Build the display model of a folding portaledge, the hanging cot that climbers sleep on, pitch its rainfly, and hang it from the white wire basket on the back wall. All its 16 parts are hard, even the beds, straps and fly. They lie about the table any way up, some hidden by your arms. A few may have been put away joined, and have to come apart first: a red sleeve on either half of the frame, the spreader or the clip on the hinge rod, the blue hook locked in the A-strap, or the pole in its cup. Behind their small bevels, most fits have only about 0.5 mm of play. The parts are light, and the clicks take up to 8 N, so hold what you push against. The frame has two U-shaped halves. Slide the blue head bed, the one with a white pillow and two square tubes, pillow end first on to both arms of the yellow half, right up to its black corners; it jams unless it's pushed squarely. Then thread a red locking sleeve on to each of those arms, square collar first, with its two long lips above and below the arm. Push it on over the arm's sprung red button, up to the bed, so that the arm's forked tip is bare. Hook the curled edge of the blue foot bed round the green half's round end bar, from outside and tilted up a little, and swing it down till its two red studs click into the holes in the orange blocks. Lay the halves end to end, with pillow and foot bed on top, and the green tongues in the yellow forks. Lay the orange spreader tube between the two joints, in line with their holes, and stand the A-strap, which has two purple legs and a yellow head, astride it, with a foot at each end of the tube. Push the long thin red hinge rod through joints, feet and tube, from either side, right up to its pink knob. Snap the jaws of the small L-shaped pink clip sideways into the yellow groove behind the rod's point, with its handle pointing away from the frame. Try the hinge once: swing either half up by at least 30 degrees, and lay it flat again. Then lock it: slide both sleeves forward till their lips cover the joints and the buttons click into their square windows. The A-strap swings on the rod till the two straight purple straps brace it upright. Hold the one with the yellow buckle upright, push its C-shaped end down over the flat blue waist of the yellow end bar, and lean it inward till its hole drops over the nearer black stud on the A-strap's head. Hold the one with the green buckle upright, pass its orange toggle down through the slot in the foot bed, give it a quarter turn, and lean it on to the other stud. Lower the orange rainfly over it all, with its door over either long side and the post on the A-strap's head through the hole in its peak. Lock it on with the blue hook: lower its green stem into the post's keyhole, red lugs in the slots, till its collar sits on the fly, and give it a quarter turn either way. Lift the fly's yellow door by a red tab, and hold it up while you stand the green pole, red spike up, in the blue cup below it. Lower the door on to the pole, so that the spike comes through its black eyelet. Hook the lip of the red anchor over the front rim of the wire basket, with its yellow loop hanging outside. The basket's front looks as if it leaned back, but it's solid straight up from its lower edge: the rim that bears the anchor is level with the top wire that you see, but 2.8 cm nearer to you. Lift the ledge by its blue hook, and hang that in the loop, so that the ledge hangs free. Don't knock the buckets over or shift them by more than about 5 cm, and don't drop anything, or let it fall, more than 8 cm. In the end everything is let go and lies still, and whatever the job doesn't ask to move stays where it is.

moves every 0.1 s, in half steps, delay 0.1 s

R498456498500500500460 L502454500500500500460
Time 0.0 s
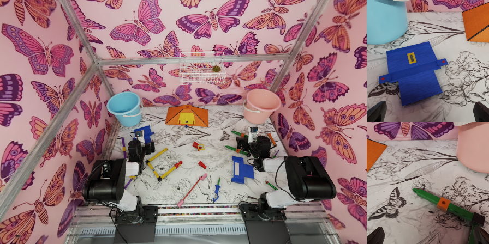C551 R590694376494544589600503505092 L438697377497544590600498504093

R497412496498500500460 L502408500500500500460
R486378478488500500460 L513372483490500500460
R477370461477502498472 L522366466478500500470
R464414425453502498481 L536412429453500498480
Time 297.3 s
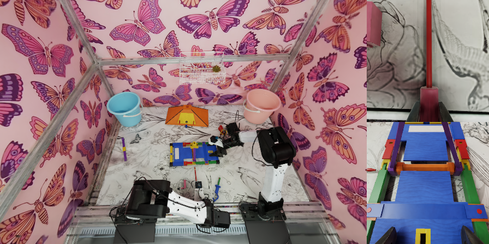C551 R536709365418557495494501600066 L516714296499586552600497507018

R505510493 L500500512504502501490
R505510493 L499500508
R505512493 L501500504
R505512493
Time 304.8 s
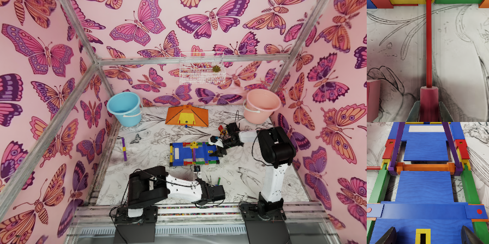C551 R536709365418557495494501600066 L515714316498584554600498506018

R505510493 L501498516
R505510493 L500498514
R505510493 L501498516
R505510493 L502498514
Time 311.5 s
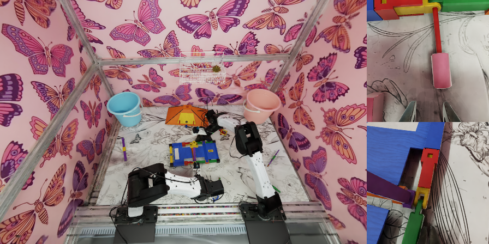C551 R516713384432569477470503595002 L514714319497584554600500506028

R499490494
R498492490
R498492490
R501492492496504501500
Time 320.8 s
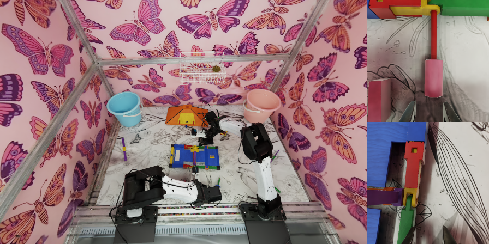C551 R521711379447585492495507600026 L512715314499585553600500500028

R508468497511508504500 L508490499499500494500
R510468488509512504500 L508490499501500494500
R507470495509510504500 L508490501
R506476501509512504500 L506490501
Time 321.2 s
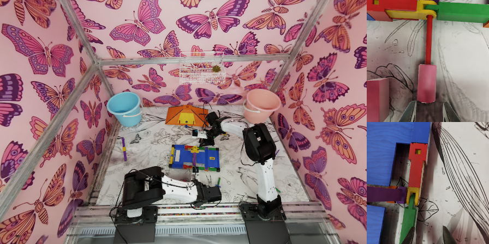C551 R522710376447584493497506600026 L512715314500585553600499500028

R506480501509512503500 L504492499
R508480501509512503500 L502496500
R508478501511512502500
R506478501511512502500
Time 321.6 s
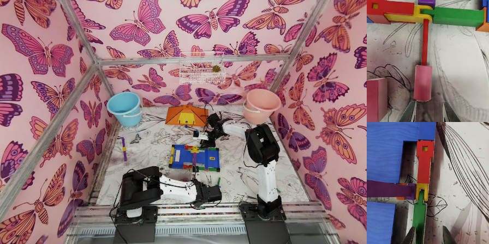C551 R524709373447584494501508600026 L513713314502585553600497500028

R505478505513510502500
R500476512513508502500
R499478516513506502500
R499480516513504502500
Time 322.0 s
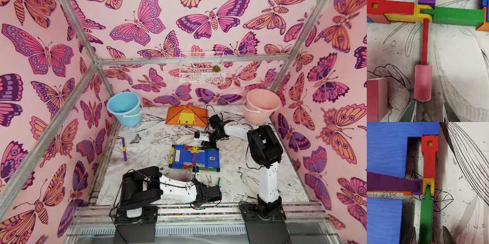C551 R525709372447585496505508600026 L513713314502585553600497500028

R499480514513504502500
R498480513513504502500
R498482513511502502500
R496486511509502503500
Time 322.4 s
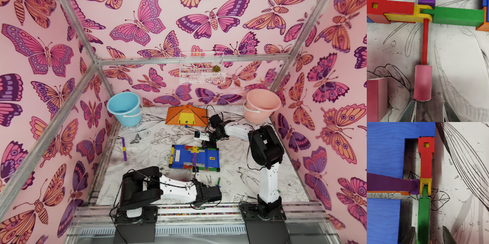C551 R525708372447585499506505600026 L513713314502585553600497500028

R497496507
hold
hold
hold
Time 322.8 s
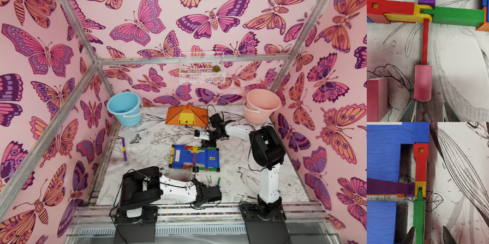C551 R524706374446584502507502600026 L513713314502585553600497500028

hold
R501502492498502500506 L497500494
R500502486500504500506 L496500489
R501502482500506500500 L494500487500502500500
R500500486502508502500 L492500491500504500500
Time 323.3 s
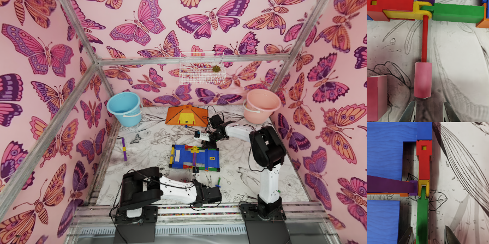C551 R525707372446584502508503600031 L513714313503585553600497499028

R499496496502506502500 L486498499500508500500
R499496504 L487494504500510498500
R497498509 L495492507499508496500
R499498506 L503492506499506496500
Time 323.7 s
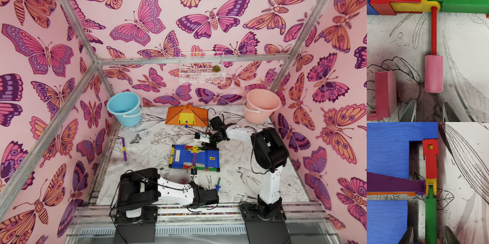C551 R525707370446584503510503599031 L510714312503585553600499496028

R497504505 L509494504
R493508505 L505496503
R491514504 L503496504
R488520502 L503496504
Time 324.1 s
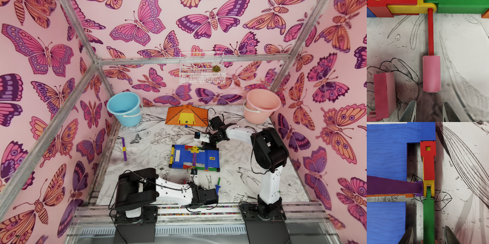C551 R524707370446584504511502599031 L510714312505585553600498493028

R488526502 L502496502
R490530502 L502496502
R494532499
R496538499493502497500
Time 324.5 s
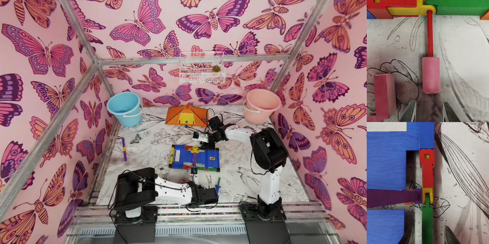C551 R522707371445583506510500599031 L510714312506585553600498493028

R496542499493502497500
R497542496493500497500
R499538496493500497500
R501532496493500497500
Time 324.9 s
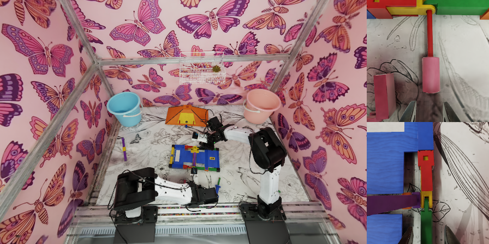C551 R521708371445583506511500599031 L510714312506585552600498493028

R501532496493500497500
R503532495493500497500
R503532495493500497500
R503528495493500497500
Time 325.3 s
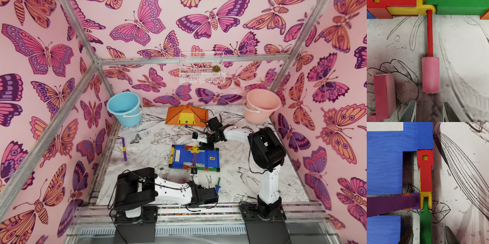C551 R521709371445583506511500599031 L510714312506585552600498493028

R501516496
hold
hold
hold
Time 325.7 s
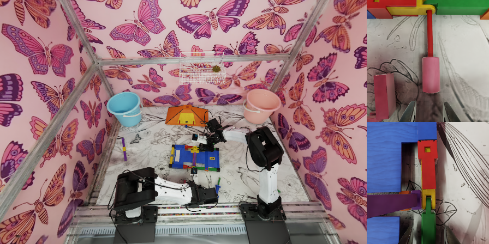C551 R522712371446584504511502599031 L510714312506585552600498493028

R500498500500500500478 L500500500500500500472
R500498500500500500478 L500498500500500500472
R500498500500500500489 L500500500500500500490
hold
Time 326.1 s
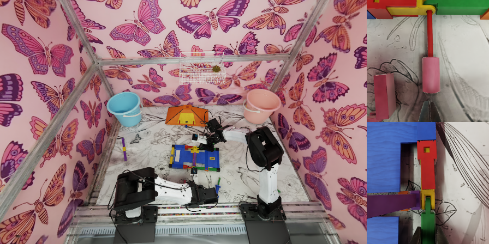C551 R522712371446584504511502599014 L510714312506585552600498493000

hold
hold
R500498500500500500505
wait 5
R498498500
hold
R496498501500496500500
R494498501
R492498503500494500500
R489498506502492500500
R491498506502492502500
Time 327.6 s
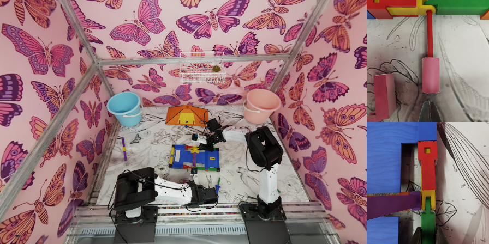C551 R521712371446584503510503599014 L510714312506585552600498493000

R492498503
R494498503
R494498503
R494498503
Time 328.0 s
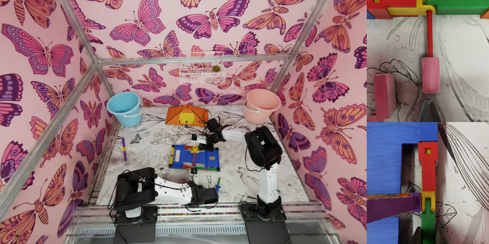C551 R521712371446584503509502600014 L510714312506585552600498493000

R494498501
R496498501
hold
hold
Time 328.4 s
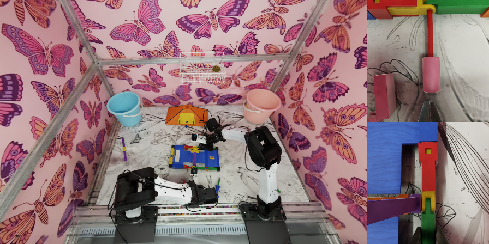C551 R521712371446584502508502600014 L510714312506585552600498493000

hold
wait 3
L501500506
L504500511500498500500
L504500513
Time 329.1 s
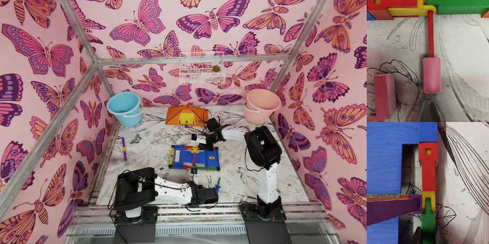C551 R520712371446584502507502600014 L510714313505585552600498494000

L507500515
L507502515
L506502513
L507502515
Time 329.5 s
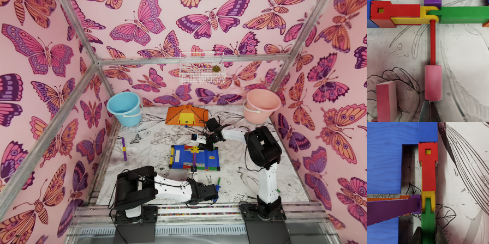C551 R520712371446584502507502600014 L510713315505585553600497495000

L509504515
L509504515
L509504515
L507506515
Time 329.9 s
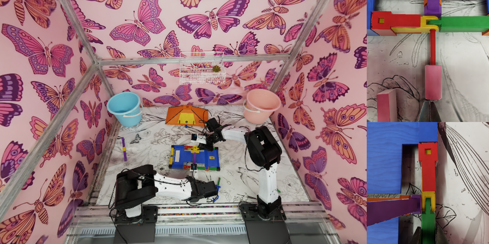C551 R520712371446584502507502600014 L511713317505585553600497495000

L506508513
L507508515
L507508515
L507508515
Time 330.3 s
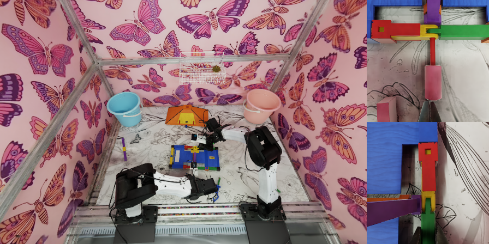C551 R520712371446584502507502600014 L511712320505585553600497495000

L507508515500502502500
L509510515
L509510515
L507510515
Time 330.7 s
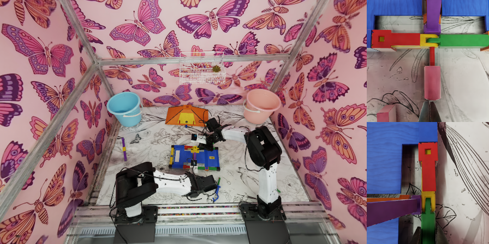C551 R520712371446584502507502600014 L511712322505585553600497495000

L505510517
L505510517
L507510519
L507510519
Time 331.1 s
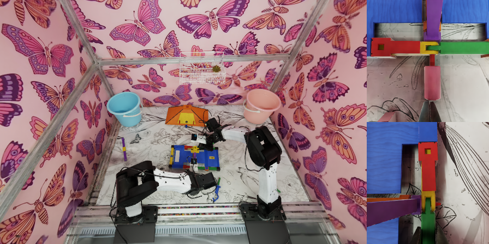C551 R520712371446584502507502600014 L511712324505585553600497495000

L507510517
L507510517
L507510519
L507510517
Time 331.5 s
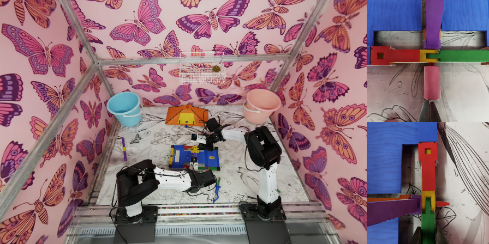C551 R520712371446584502507502600014 L511712327505585553600497495000

L506510513
L508510509
L505510507
L505510507
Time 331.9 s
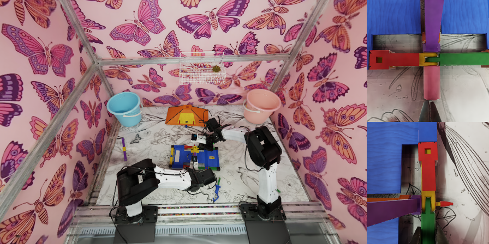C551 R520712371446584502507502600014 L512712327505585552600497494000

L503508508
L501504508
L503498508
L503496508
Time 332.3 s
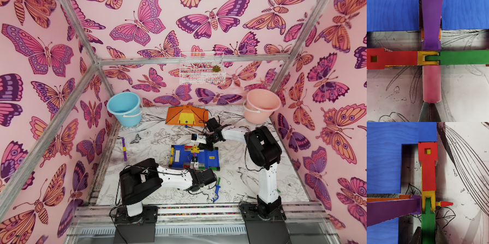C551 R520712371446584502507502600014 L512714327504586551600499494000

L503496508
L503494506
L503496506
L503496506
L503496506
L503496506
L503496506
L503496506
L503496506
L503496504
L503496504
L503496504
L503496504
L503496504
L503496504
L500500500500500500500
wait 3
R501498508502502500521 L500500490
R505496517506504499521 L500500480
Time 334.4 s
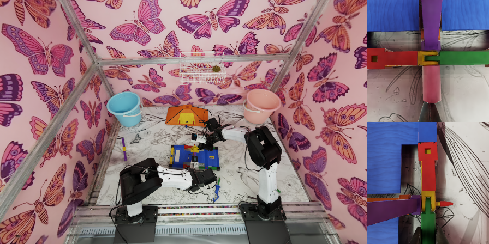C551 R520712372445584503507501600017 L512714328504585552600498494000

R505496519506504499513 L497494470
R509498515504504497500 L491490459492504503500
R508498513503504495500 L487468460491504506500
R508498513503504495500 L484450458489504504500
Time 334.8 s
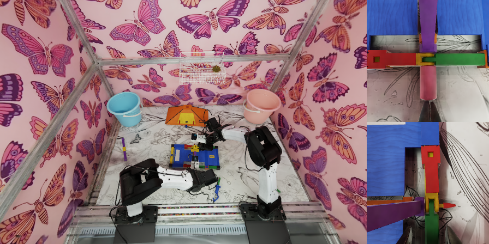C551 R520712372445583503507500600034 L513711329506582556600496496000

R509498515504504497500 L463444474483504507500
R509498515504504497500 L437452489478504512500
R508498513504504497500 L432476486477506516500
R516488509 L424492497471508517500
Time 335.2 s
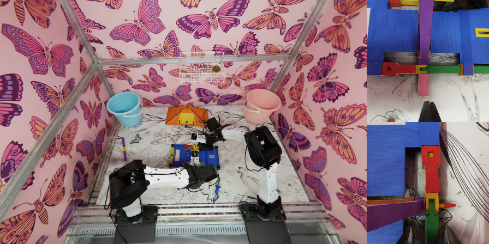C551 R520712372445583503507501600034 L513699332508580559600491498000

R525476504501504496500 L426502497466512516500
R529466501 L427502501464514515500
R536448500500502498500 L428500505463516511500
R540434497 L435500501463520509500
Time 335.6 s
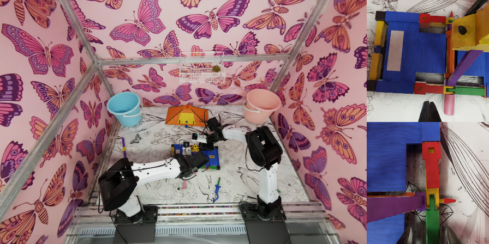C551 R522711372446584502507502600034 L502695342502582557600495503000

R538428497502500500500 L441502498463520507500
R528412495 L447510497462522505500
R517400493502500500500 L449516499462522503500
R510394490500502500500 L451522499462522501500
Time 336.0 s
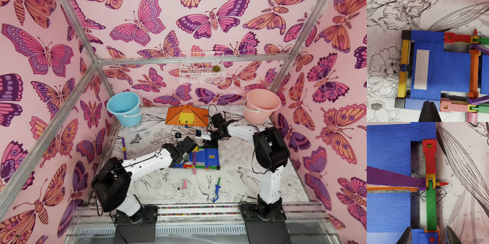C551 R527702372447585502508503600034 L491692351499586552600498504000

R509416470496512499500 L453528500464522500500
R507442448493522495500 L460538501463522498500
R507466436488528492500 L465548500461522499500
R504486432486534488500 L470550501460522495500
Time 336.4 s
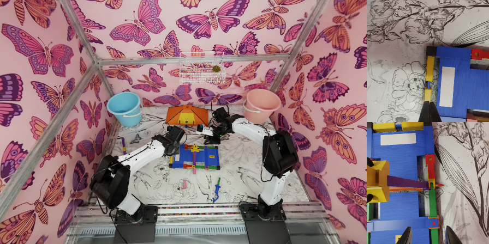C551 R527689368446584504513503599034 L479693361496589546600502505000

R505496436485538486500 L472548505462522493500
R511502445487540486500 L476544504466522490500
R510500441489546486500 L495536485470520489500
R509498437489552486500 L518530464474520488500
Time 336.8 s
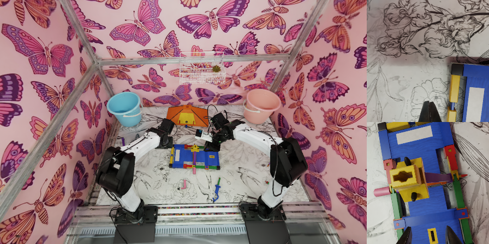C551 R527689357452588503526510596034 L469697370494592539600504504000

R508496430491556485500 L532522454475520486500
R506496432491558485500 L536520453477518486500
R503498438491560483500 L534520453477516486500
R502500441489562484500 L534522451477514488500
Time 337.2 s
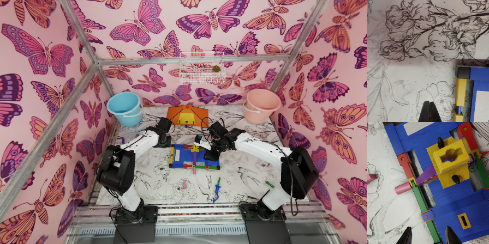C551 R526688344460592507546514588034 L468698371496592538600504502000

R498504445489564482500 L528520454477512488500
R496506446486566480500 L524518461482510489500
R490504453488566480500 L517514473486506492500
R481500461489566482500 L511512482491502494500
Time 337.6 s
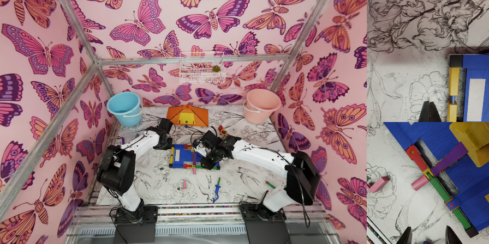C551 R523689333470595507567515573034 L470699367500595532600501497000

R468498471491566483500 L506508489
R463502476491566481500 L501506494
R459504477490564479500 L497504496
R456504479490564479500 L496504499
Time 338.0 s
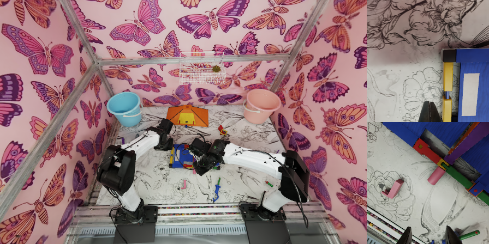C551 R515688326479598506584514552034 L472700365504596529600498496000

R456504479490564479500 L496502501
R458504479490564477500
R459506477490562477500
R461508476490558477500
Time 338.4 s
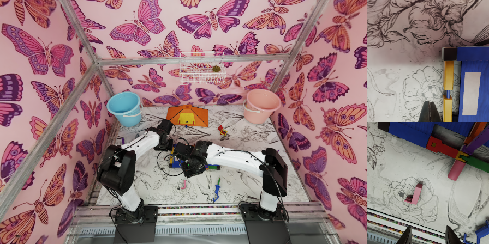C551 R504688321487599503595511527034 L472700365504596529600498495000

R483510485494546479500
R498524490497534482500
R511534496500524486500
R510538498500516490500
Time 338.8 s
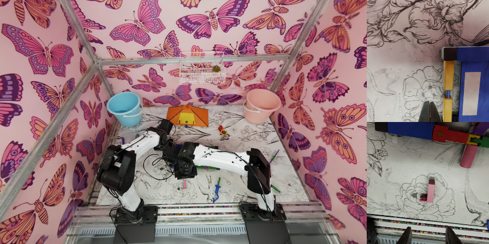C551 R498689319494600500600506508034 L472700365503596529600498496000

R506540499503512491500
R504542499503508491500
R500540500503508493500
R500538502503506493500
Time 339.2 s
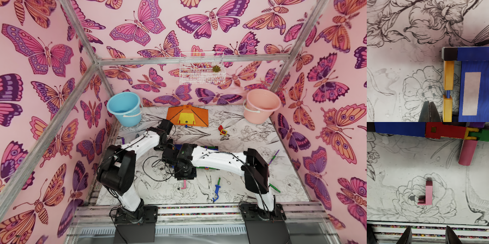C551 R498692318496600499600504503034 L472700365503596529600498496000

R502538502503506495500
R502536502503506495500
R502534502503504495500
R502526502503504495500
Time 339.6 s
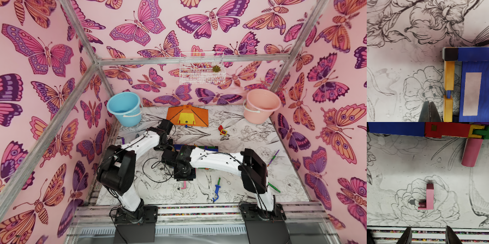C551 R497695318497600499600503501034 L472700365503596529600498496000

R504522501503502495500
R506520501503502493500
R508520501503502493500
R508520501503502493500
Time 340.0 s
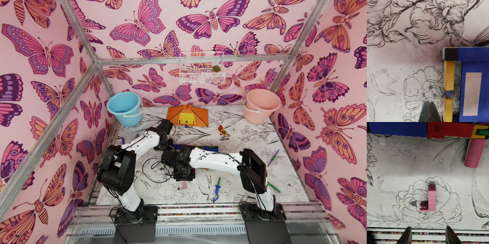C551 R497696318496600499600504500034 L472700365503596529600498496000

R508516501503502495500
R505510503
R503504506
R499500506
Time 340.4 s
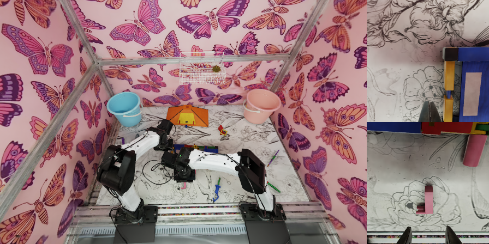C551 R498698317498600499600502500034 L472700365503596529600498496000

R501500504
hold
hold
hold
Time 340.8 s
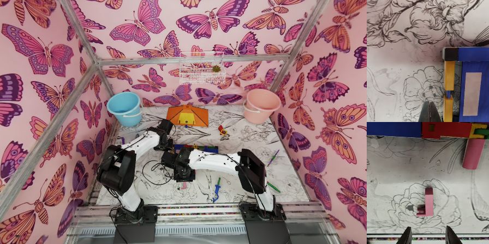C551 R498698318498600500600502499034 L472700365503596529600498496000

hold
R500522502
R500540502
R501550504
R497546507500498500500
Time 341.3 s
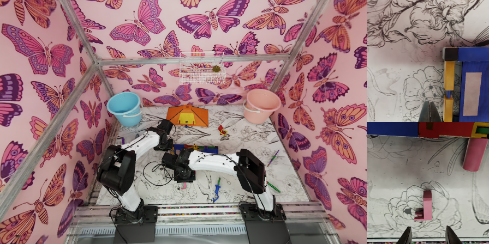C551 R499702318500600500600500499034 L472700365503596529600498496000

R493534507
R492526510
R495520507
R495514507
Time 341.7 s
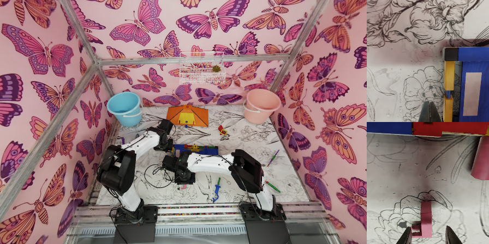C551 R498708318500600500600500499034 L472700365503596529600498496000

R497514507
R497516507
R501518506
R501518506
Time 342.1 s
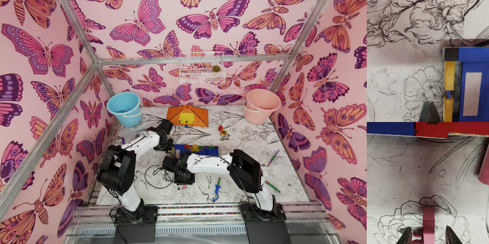C551 R498710318499600500600501499034 L472700365503596529600498496000

R499512506
R499506506
R499502506
R501500506
